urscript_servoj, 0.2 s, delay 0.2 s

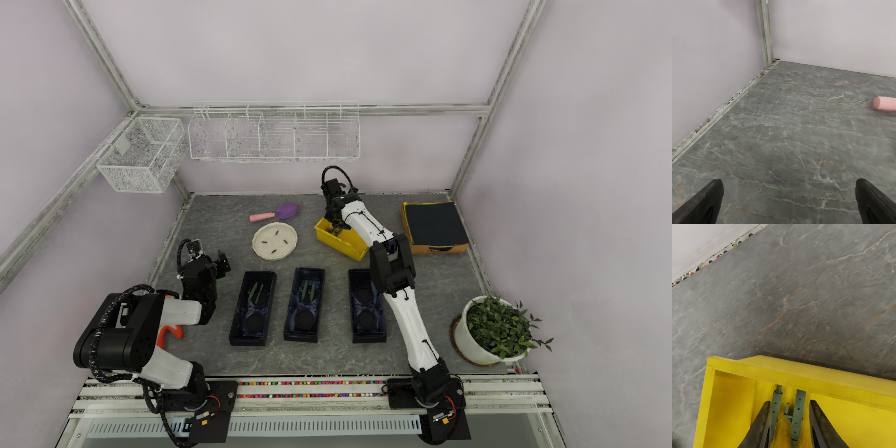R joints 25 144 132 -50 15 48, 560 -90 62, 51 -3 -86, -40 -89 -20, 29. L joints -1 89 20 50 -24 -7, 378 361 96, 87 38 -31, 39 -92 -3, 92. Camera -121 -68 877, 63 0 -78, -1 -100 -1
servoj([0.4376, 2.5148, 2.3057, -0.8674, 0.2574, 0.8407]) # right
rq_move(176) # right
servoj([-0.0239, 1.5571, 0.3516, 0.8719, -0.4114, -0.1144]) # left
rq_move(0) # left

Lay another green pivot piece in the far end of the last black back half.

servoj([0.4384, 2.5196, 2.2140, -0.8062, 0.2428, 0.8325]) # right
